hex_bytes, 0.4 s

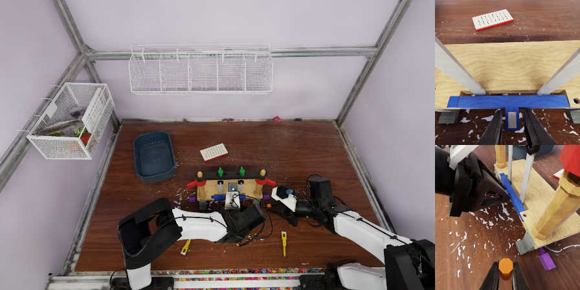R 190 795 358, -82 50 27, 31 0 95, 12. L 46 820 391, -3 57 82, 100 2 3, 26. Camera 886, 0 78 63, 100 0 0

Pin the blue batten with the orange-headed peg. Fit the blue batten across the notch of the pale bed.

800800800800800800FFF8038097F17F8802802B23
